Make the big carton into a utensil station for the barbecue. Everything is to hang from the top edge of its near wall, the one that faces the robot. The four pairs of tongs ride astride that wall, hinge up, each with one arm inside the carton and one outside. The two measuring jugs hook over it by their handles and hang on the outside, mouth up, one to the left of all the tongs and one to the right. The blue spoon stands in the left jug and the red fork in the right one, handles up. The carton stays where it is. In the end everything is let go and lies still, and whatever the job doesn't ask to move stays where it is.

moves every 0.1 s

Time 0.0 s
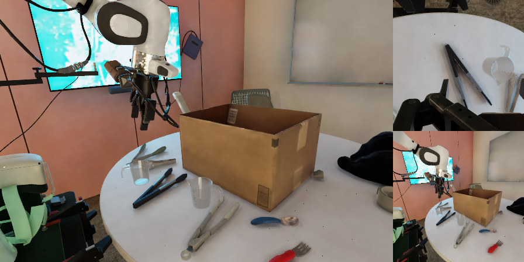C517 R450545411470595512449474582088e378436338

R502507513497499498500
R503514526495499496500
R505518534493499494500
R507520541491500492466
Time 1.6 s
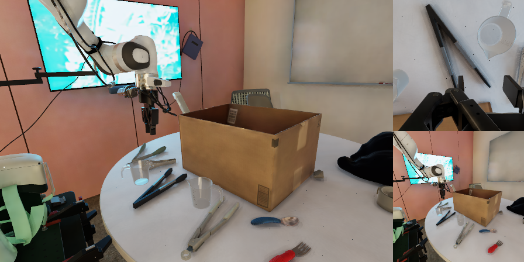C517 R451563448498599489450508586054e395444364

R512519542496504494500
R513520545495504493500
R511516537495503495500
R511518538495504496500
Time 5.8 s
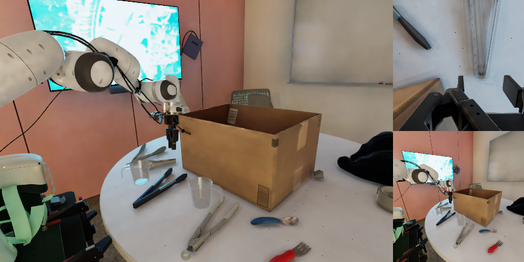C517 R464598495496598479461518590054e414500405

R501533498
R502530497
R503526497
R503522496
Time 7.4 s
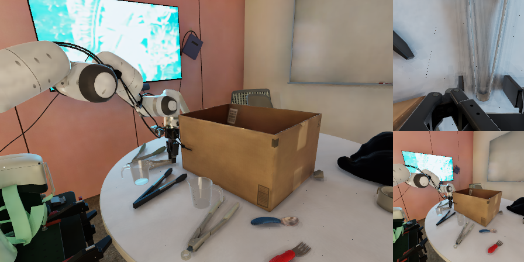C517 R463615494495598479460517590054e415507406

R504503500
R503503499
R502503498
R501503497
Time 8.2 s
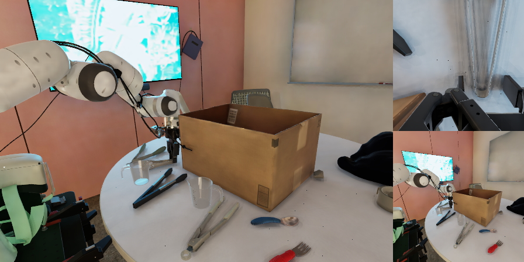C517 R464615494497598481460516590054e415506406

R500502496
R500502496499500499460
R500502496499500499460
R500503495499500500460
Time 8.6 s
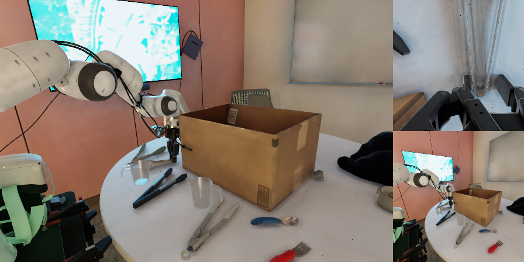C517 R464615495497598482460515591036e415506406

R500501494498500500460
R500501493498500500469
R499501493498500500479
R499501493498500500481
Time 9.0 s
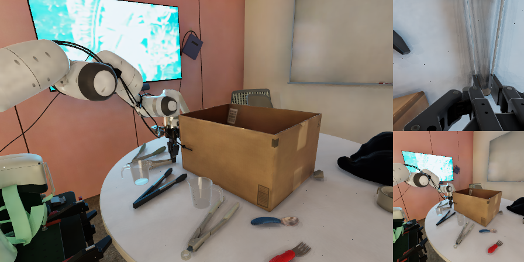C517 R464615495497598482461515591019e415506406

R499501494498500500481
R499501494498500500481
R499501495
R499501495
R498501495
R498501496
R498484495497500498490
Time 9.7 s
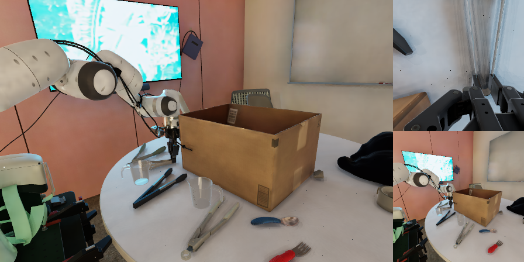C517 R464615494498598481461516591019e415505406

R498466495495499496490
R494444489492500491490
R490423485490500486490
R486411477490502484490
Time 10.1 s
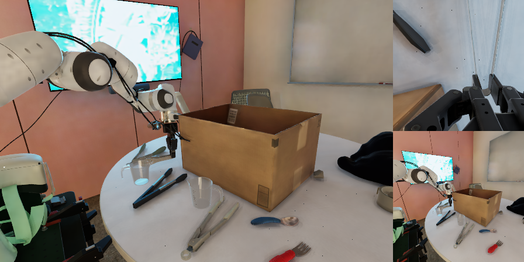C517 R464605492506597475463526589019e411498406

R487429479493502489490
R487430472493503490490
R493432463494505490490
R497428456495506489490
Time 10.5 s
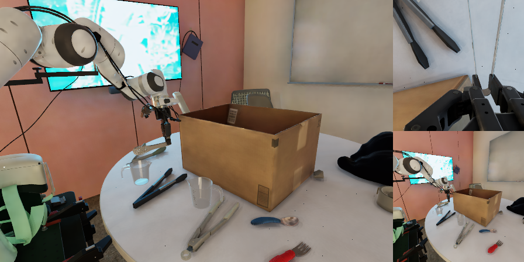C517 R462586485516594468471535589019e405482403

R501424451497507489490
R503422448498508489490
R500441461499505492490
R505444460500506493490
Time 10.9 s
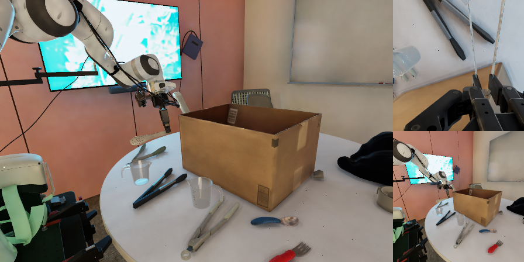C517 R465568472522591465482539590019e400466394

R510445459501507492490
R520442455501509491490
R527439453502509491490
R532439453503510491490
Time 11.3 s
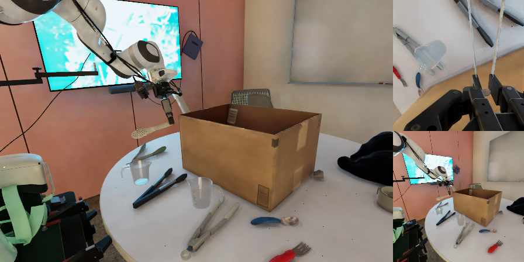C517 R473554458525589463495539592019e398456384

R536441453504510491490
R533449460504509492490
R530456467503507492490
R527462475503506493490
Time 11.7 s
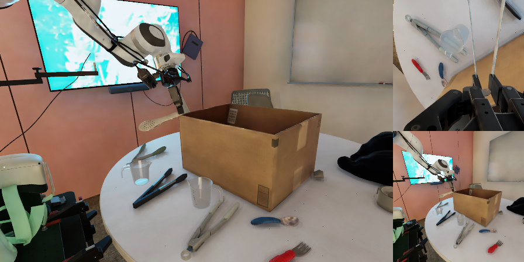C517 R484542443528589463508536593019e397450375

R519471486503504494490
R522472488503504494490
R526471487503504493490
R531468485503505492490
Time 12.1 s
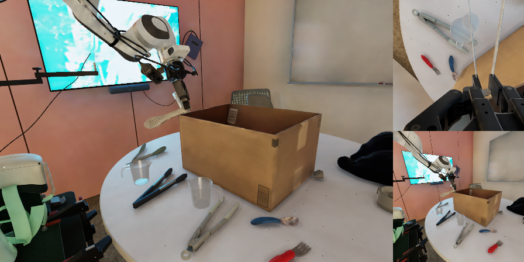C517 R491537436529588462516534592019e398448371

R526471489503503493490
R528471490504503493490
R530470490504504492490
R534468487504505492490
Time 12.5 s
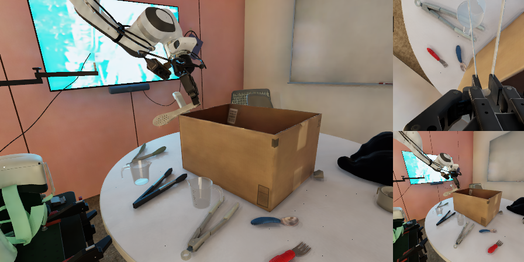C517 R499532430531587462523532592019e398447369

R529471491503503493490
R531470491503503492490
R534469492503504491490
R538467490503505490490
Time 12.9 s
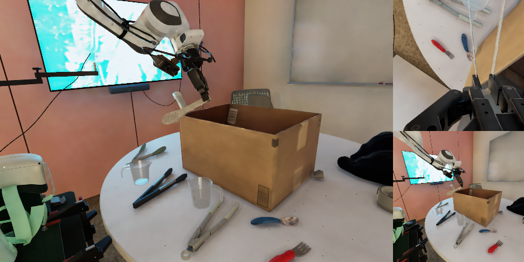C517 R508527421534586462532527591019e399446366

R533470494502504492490
R535469494502504491490
R537469494502505490490
R542468492502506489490
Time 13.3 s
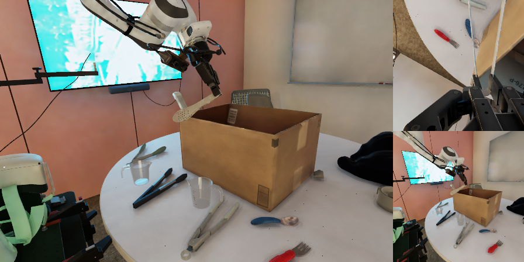C517 R516523416536585461539524589019e401446365

R537471496502505491490
R539472496501506490490
R543472496501507488490
R547471494500508486490
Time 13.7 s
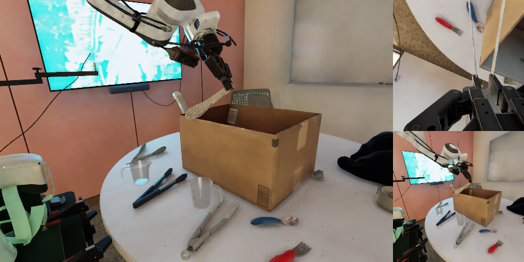C517 R526518408540582460549518585019e403446365

R541475498500506488490
R540476499499506488490
R537477501498506487490
R536477502498506487490
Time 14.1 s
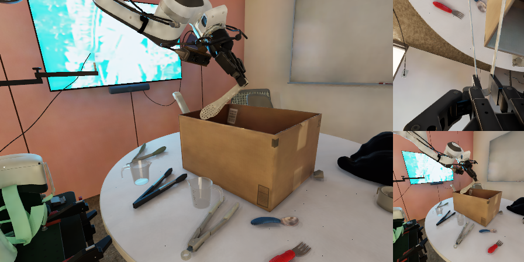C517 R533515403544579456557513581019e405448366

R533478503498506488490
R528479506499504490490
R526481507498504490490
R523482508497504489490
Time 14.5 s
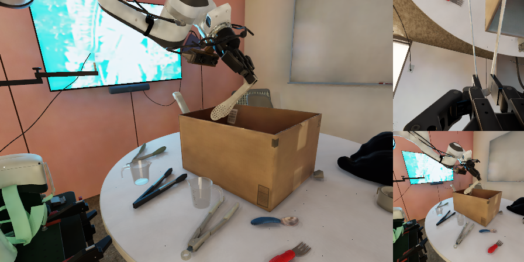C517 R539513400546575452564509577019e407450368

R522483509497504489490
R520483510497504489490
R520483510497504489490
R517483512497503491490
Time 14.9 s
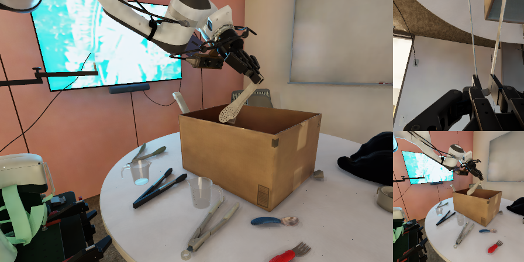C517 R543513397549570448569505572019e409451370

R514485514496504489490
R512487515494506487490
R509487515495505489490
R508486515495503493490
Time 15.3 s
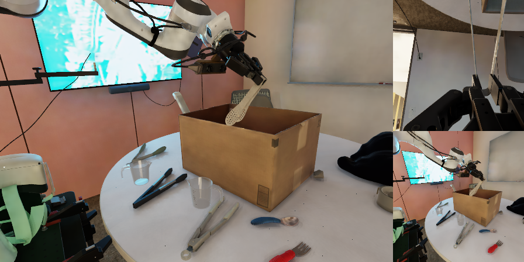C517 R544514398552564443573501568019e409453372

R507484514497501495490
R507481513497500496490
R506481512498500497490
R506482513498500497490
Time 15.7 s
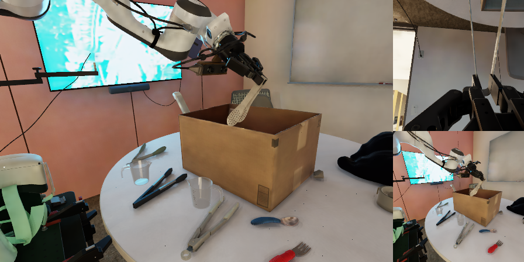C517 R545513398552562442574501567019e410454374

R505484513498500497490
R505488511
R504492508
R503495504
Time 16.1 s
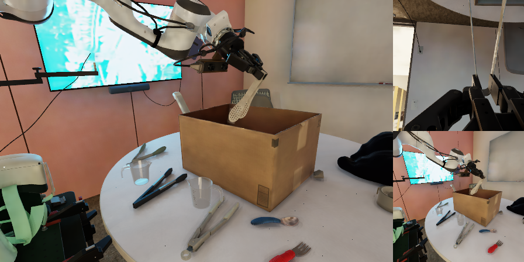C517 R546510401554560441574500567019e410456376

R501498500
hold
R500500498
hold
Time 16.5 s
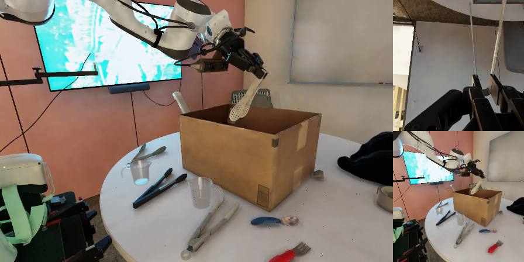C517 R546509401554560440574500567019e411456376

hold
hold
hold
hold
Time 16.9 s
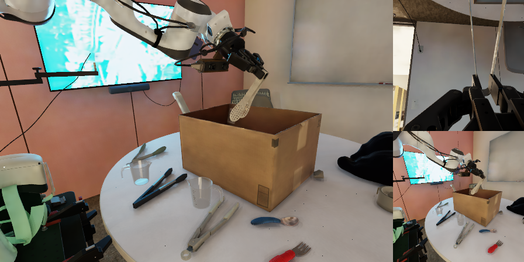C517 R546509401554560440574500567019e411456376

hold
R495513505
R491526510501499501490
R489532511
R487540514
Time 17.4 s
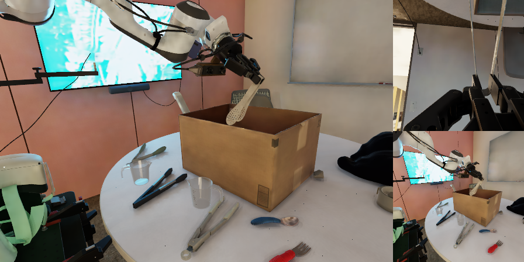C517 R544514403553561441574502568019e411456376

R486544516
R484546518
R487537514
R487537514
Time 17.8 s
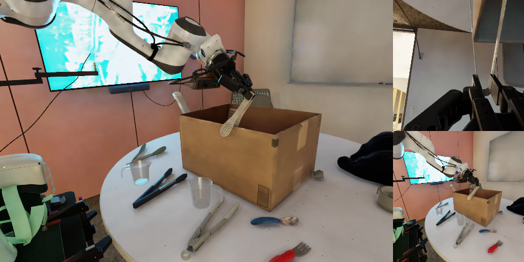C517 R540526408552562441574502568019e410458379

R486538515
R485542516
R487535513
R488535513
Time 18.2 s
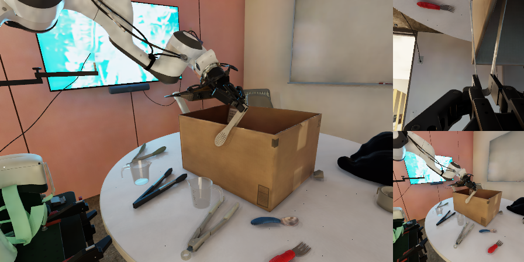C517 R535536413552562441573502568019e410460382

R489532511
R490530511
R491528509
R494521507
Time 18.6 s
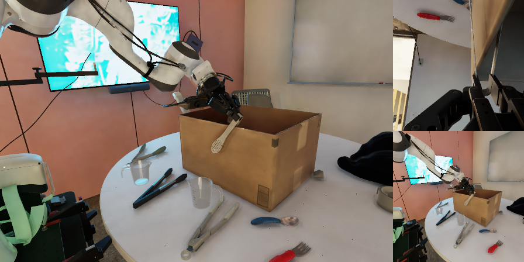C517 R532544416553561441573502568019e410462384

R495518505
R495516504
R495515504
R495515504
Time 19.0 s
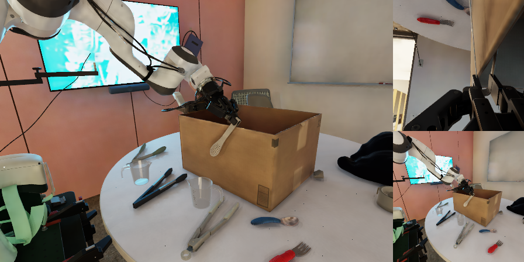C517 R531547418553561441573502568019e410463386

R495515504
R496515504
R496514504
R497512502
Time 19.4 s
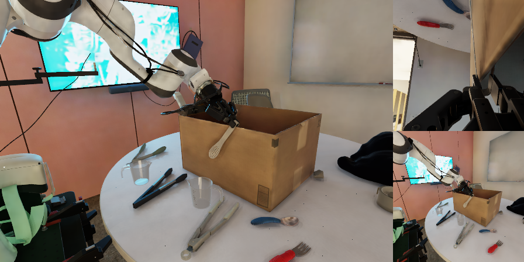C517 R530549419553561441573502568019e410464387

R497509501502501498526
R498507500502501498526
R498506500502501498526
R498506500502501498517
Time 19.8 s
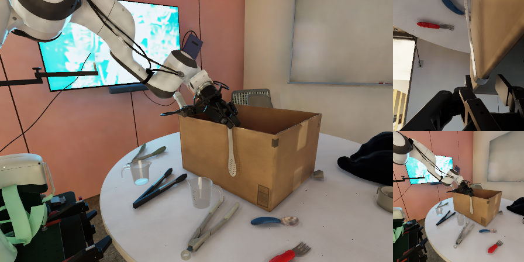C517 R530550419553561441573502568037e410464387

R498506500502501498507
R498506500
R499504499
R500502499
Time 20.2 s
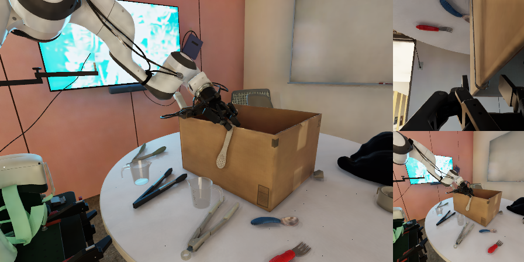C517 R530551419553561442574500567044e410464387

hold
hold
hold
hold
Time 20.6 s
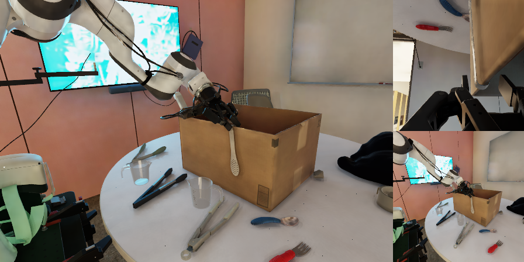C517 R530551419554561442574499567044e410464387

hold
hold
hold
hold
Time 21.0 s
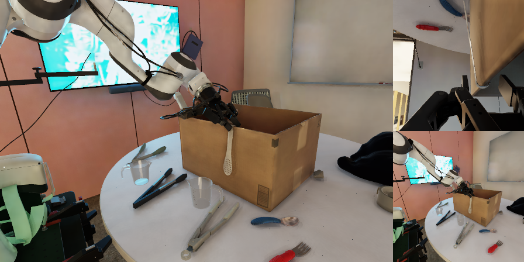C517 R530551419554561442574500567044e410464387

hold
hold
hold
hold
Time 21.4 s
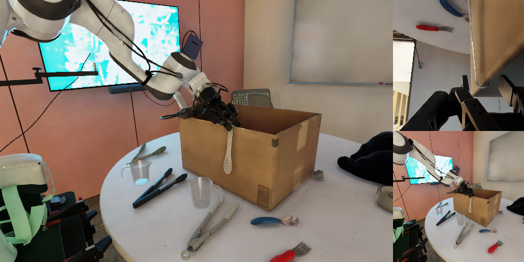C517 R530552419553561442574500567044e410464387

hold
hold
R498489503
R495478506
R489466510500498503500
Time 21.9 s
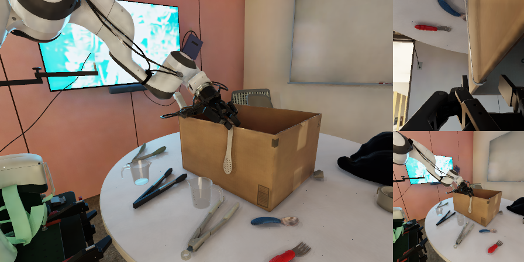C517 R530550421554561442574499568044e409464387

R482456512500496506500
R471460513502491512500
R462468513503487516500
R453482512503485519500
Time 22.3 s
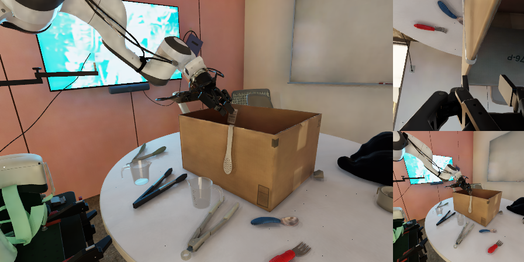C517 R526541427554566448569502573044e406460384

R446493510503484519500
R453499506502486515500
R453504507502486514500
R452507508502486514500
